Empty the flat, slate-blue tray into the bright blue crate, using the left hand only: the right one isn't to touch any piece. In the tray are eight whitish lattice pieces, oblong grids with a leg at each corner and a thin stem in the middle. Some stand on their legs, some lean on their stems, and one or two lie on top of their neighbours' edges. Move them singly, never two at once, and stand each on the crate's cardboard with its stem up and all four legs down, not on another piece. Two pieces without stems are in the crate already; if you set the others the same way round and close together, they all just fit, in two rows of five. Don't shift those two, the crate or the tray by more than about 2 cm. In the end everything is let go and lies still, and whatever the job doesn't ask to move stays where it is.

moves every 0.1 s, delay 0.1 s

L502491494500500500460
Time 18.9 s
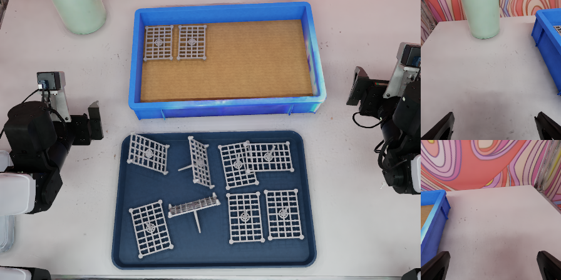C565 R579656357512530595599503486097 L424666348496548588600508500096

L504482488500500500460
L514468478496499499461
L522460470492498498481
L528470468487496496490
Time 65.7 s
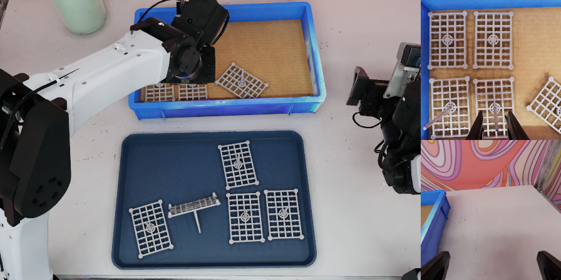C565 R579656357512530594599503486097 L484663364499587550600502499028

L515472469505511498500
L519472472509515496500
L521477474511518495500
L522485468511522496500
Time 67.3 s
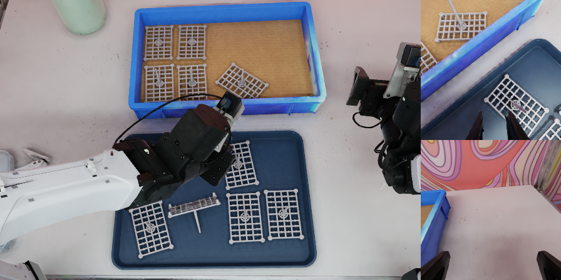C565 R579656357512530594599503486097 L500665322540576552577504436028

L515484491503505493500
L514484492503504493500
L514485491502504493500
L513486491502503494500
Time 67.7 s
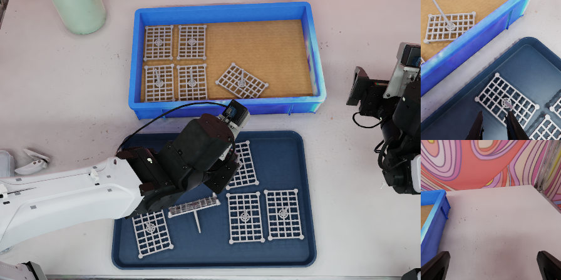C565 R579656357512530594599503486097 L503666319542574552575503434028

L513486492502502494500
L511485494502501494500
L509485497502500494500
L507486499502500494500
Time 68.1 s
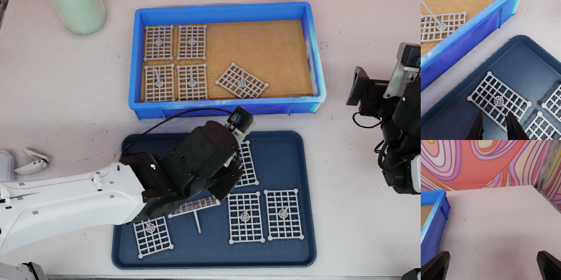C565 R579656357512530594599503486097 L504666317544574551573503432028

L506485500502500494500
L506486499502500494500
L506485500502500494500
L506486500501500495500
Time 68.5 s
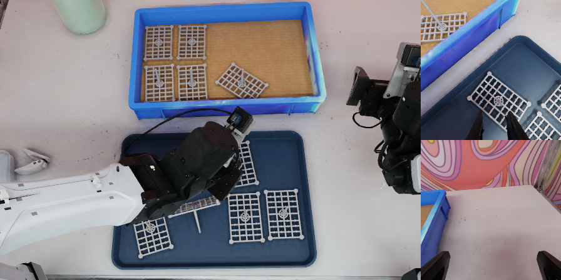C565 R579656357512530594599503486097 L504665316545573551573503432028

L505491500501500496500
L504496499
L503498499
L502499499
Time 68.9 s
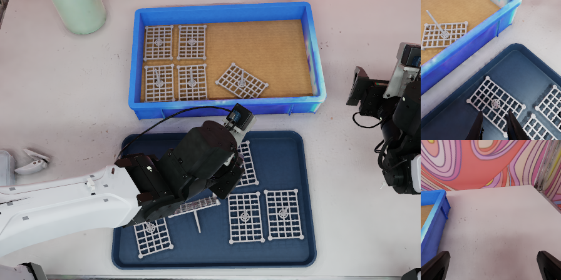C565 R579656357512530594599503486097 L506663317547571552574501432028

hold
hold
L504508502
L508516504499501499500
L509522505
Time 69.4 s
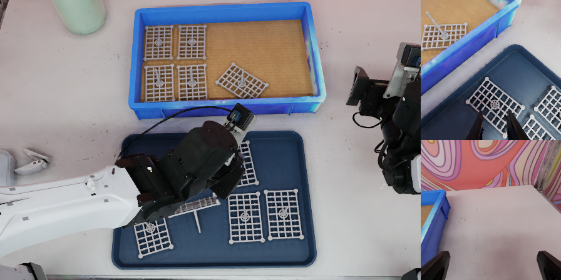C565 R579656357512530594599503486097 L506662317548570553574500432028

L508528505498502500500
L505524505
L503520504
L501515503499501501492
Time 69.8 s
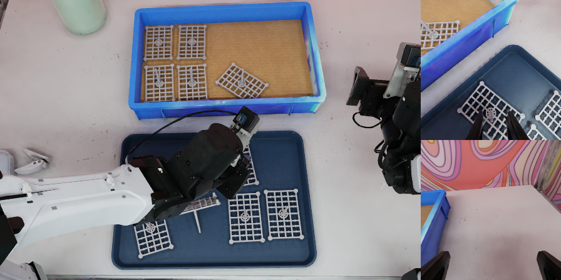C565 R579656357512530594599503486097 L509667318550570552573499431028

L498514502499500502492
L497513501
L496513501498500503500
L495514500498500503500
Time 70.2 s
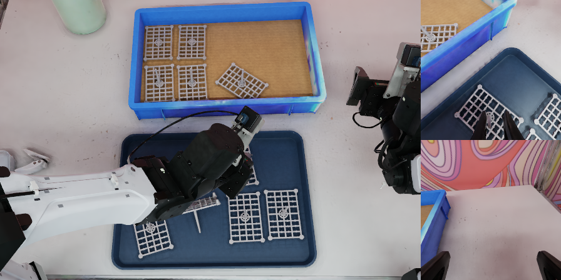C565 R579656357512530594599503486097 L511667318551568552572498431021

L495514500498500503500
L496512500498500503479
L497508500499500502479
L499503500499500501493
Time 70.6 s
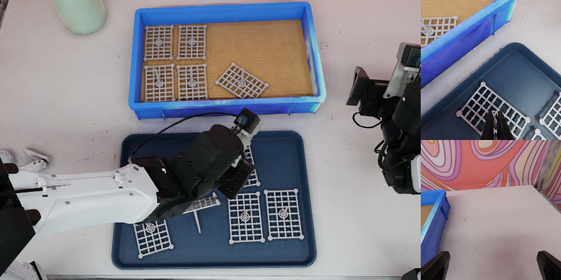C565 R579656357512530594599503486097 L510670318550570551573498431007

L499502499
L499502499
L499502499
L499491500
L499480501
L503461507500502501497
L507442513
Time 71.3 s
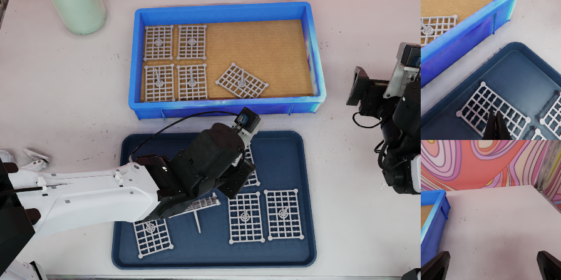C565 R579656357512530594599503486097 L509669318549572550573499431004

L518432527502504498497
L525433537503506498497
L525455538501506500497
L523481534499507503497
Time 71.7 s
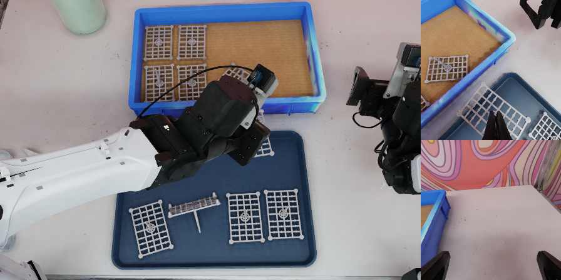C565 R579656357512530594599503486097 L516649329552568552572498431004

L521500528497507506497
L513503516497506505497
L516496520500505502497
L519491525501505500497
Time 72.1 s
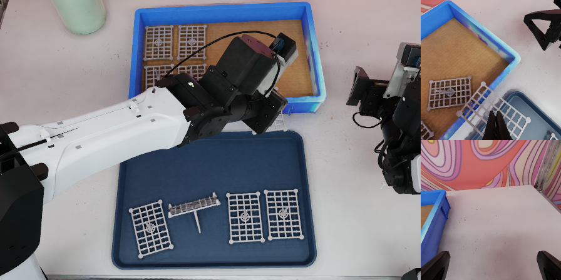C565 R579656357512530594599503486097 L522650339551572548569499428004

L526490535502505499497
L519492526502504499497
L518494524501505500497
L518494522500505500497
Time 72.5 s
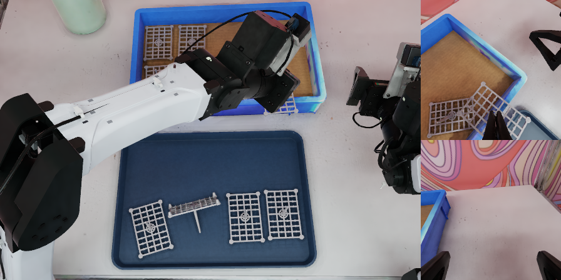C565 R579656357512530594599503486097 L529650348552571547568499426004

L523491527501505499497
L515493519501503500497
L511495514500503501497
L510495511
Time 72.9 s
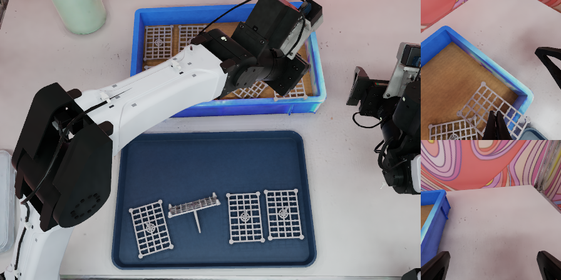C565 R579656357512530594599503486097 L534650357553571546565500424004

L512493513
L509494512
L507495509
L506495507
